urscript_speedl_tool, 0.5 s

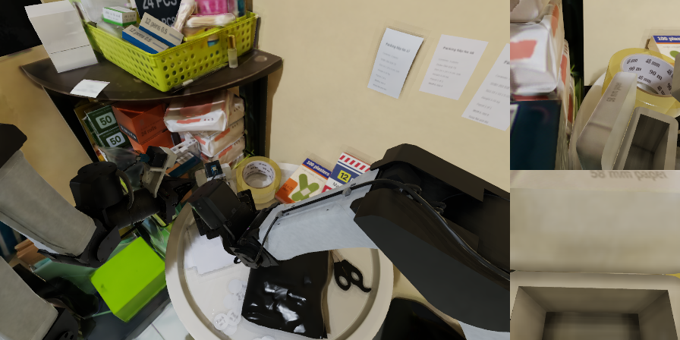R -81 508 365, -28 56 78, 93 -2 36, 80. L -145 456 382, 70 25 67, 70 -1 -72, 0. Camera 534, 0 73 68, 100 1 0

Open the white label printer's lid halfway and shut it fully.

speedl(in_tool([0.000, 0.002, 0.000, 0.00, 0.00, 0.00]), a=5) # right
rq_move(68) # right
speedl(in_tool([-0.016, 0.030, -0.005, -0.25, 0.01, 0.06]), a=5) # left
rq_move(255) # left
